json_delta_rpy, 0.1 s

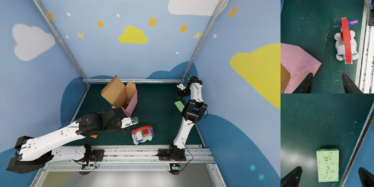R 474 -478 116, 24 4 -97, 31 -95 4, 91. L 152 9 250, 34 -51 -79, -94 -18 -29, 50. Camera -52 -56 800, 63 -2 -78, -1 -100 2

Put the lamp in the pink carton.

{"right": {"rotation": {"roll": 0.0, "pitch": -0.2, "yaw": 0.0}, "grip": 1.00}, "left": {"position": {"x": -4.2, "y": -3.9, "z": -8.3}, "rotation": {"roll": -3.1, "pitch": 1.9, "yaw": -0.1}}}
